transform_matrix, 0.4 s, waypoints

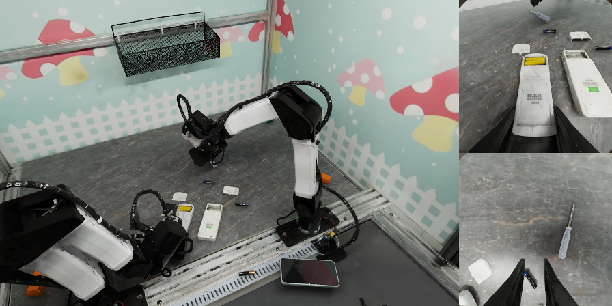R 367 -88 75, 53 12 -84, 32 -94 7, 27. L 141 78 13, 69 -46 -56, -57 -82 -2, 52. Camera -416 156 759, 71 -33 -63, -43 -90 -1
right matrix: 0.782 0.320 0.534 0.367 0.304 -0.945 0.122 -0.088 0.543 0.067 -0.837 0.075; gripper: 0.027
left matrix: 0.454 -0.567 0.687 0.141 -0.329 -0.823 -0.463 0.078 0.828 -0.016 -0.560 0.013; gripper: 0.052

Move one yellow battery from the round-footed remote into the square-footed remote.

right matrix: 0.707 0.684 0.178 0.258 0.685 -0.726 0.070 -0.025 0.177 0.072 -0.982 0.071; gripper: 0.021
left matrix: 0.453 -0.567 0.688 0.141 -0.327 -0.824 -0.463 0.078 0.829 -0.015 -0.559 0.013; gripper: 0.012
